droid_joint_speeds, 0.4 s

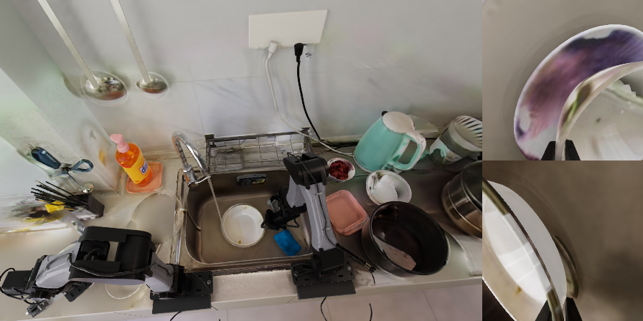R joints 10 143 40 22 -36 20, 240 -81 -170, 2 60 -80, -13 -79 -60, 11. L joints 89 89 54 -39 15 -46, 45 540 70, 25 25 -94, 69 63 35, 9. Camera -141 26 902, 57 -3 -82, -9 -100 -3

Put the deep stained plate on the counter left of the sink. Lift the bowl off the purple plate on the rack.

[0.00, -0.22, -0.07, -0.14, 0.00, 0.01, 1.00, 0.00, -0.09, 0.25, -0.34, 0.00, 0.00, 1.00]
